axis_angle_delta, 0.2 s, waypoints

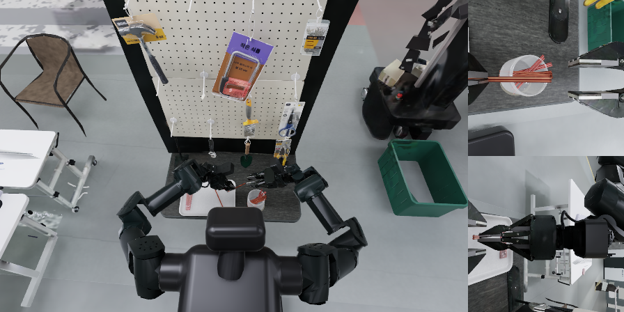R 461 -67 273, 2 93 -37, 100 -2 0, 24. L 463 25 199, -1 -62 -79, -100 3 0, 3. Camera -160 -28 1394, 56 3 -83, 3 -100 -2

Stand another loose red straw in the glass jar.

right position: 0.0 0.0 -0.1; rotation: -0.68 0.44 0.59 0.1; gripper: 2.4
left position: -0.1 0.1 -0.2; rotation: 0.41 0.75 0.52 0.3; gripper: 0.0
